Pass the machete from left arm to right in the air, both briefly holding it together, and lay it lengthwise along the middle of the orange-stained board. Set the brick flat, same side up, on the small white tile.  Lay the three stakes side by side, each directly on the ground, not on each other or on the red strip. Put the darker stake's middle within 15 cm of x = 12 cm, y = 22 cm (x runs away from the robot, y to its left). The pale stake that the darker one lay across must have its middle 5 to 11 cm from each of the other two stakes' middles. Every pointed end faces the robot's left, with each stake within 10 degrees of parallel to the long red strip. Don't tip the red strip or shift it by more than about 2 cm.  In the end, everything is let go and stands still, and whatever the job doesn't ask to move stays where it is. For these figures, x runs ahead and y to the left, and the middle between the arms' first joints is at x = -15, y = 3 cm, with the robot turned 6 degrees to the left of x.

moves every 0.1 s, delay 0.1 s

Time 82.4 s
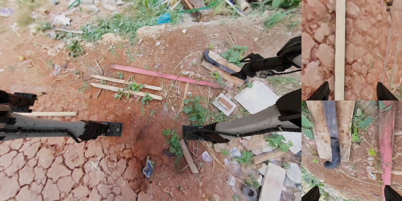C577 R633617329493589545456538419085 L314627272456590500500500600062

L443519478499503492500
L453528482499503492500
L463533486500503493500
L476538492500504493500
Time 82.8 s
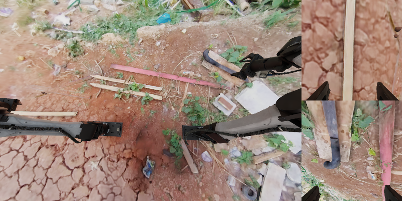C577 R633617329493589545456538419085 L295629266457590500499500600062

L480539495501504494500
L484540497501504496500
L485542498501503497500
L494534497500502496500
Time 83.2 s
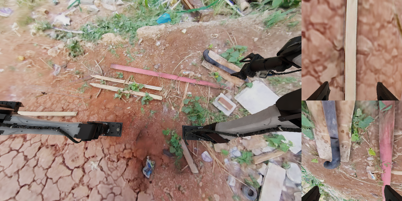C577 R633617329493589545456538419085 L288639264460591501501499600062

L499524498499501496500
L501513498
L500508498
L501509498
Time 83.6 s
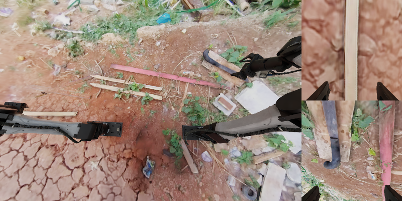C577 R633617329493589545456538419085 L286643264461592501501500600062

L502511498
L503511498
L503512498
L503511498
L503511498
L503511498
L503511498
L503512498
L503511498
L502510498
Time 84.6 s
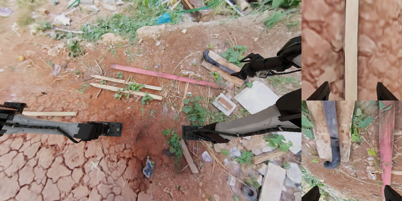C577 R633617329493589545456538419085 L287644264462592501501500600062

L501507498
L501506499
L501506499
L501506499
L501507499
L501506499
L501506499
L501507499
L501507499
L501507499
L501506499
L496519498497500499500
L492531497494500499500
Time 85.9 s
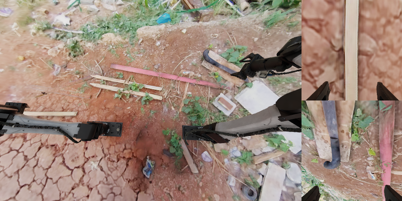C577 R633617329493589545456538419085 L287645264462593500502500600062

L488541496492500499500
L487544496490500500500
L488536496492500501500
L487525498494500502500
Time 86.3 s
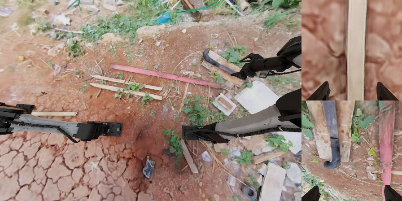C577 R633617329493589545456538419085 L284658262465594494501507600062

L488517501497501503500
L487514503498501503500
L492514503
L495515502
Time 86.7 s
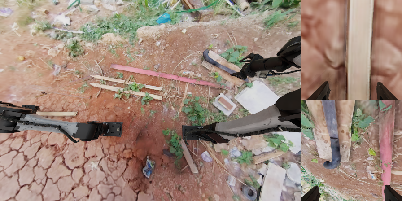C577 R633617329493589545456538419085 L281664261464593491501509600062

L498515502
L498514502
L496514502
L496514502
